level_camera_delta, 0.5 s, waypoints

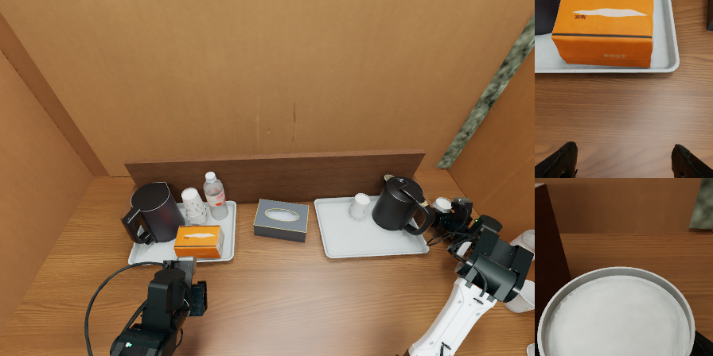R 613 769 566, -3 21 98, 100 2 2, 60. L -208 667 255, -2 70 71, 100 0 3, 54. Camera 820, -1 73 69, 100 2 0

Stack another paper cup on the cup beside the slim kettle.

R505447496503501498489 L500500500500500500501
